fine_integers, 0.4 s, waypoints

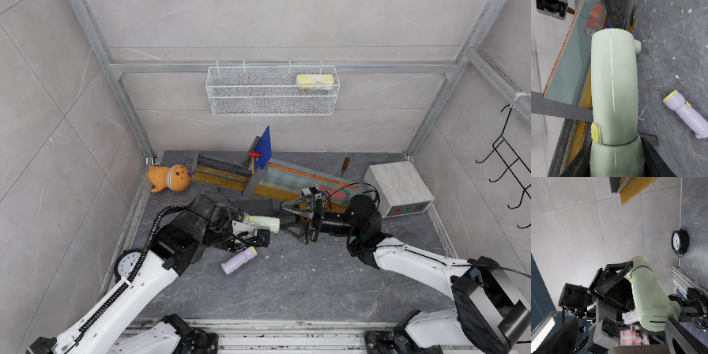R 251 19 288, 12 99 4, -16 5 -99, 80. L 250 130 263, 59 -43 -69, -72 11 -68, 44. Camera -114 72 896, 63 0 -77, -1 -100 0
25086,1875,28754,-15196,2173,322,7970,24995,13049,26318,-16116,21540,-11024,4359

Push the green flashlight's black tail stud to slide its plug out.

24482,-1,28054,-15413,2146,628,8118,24951,12684,26489,-16112,21587,-11182,0
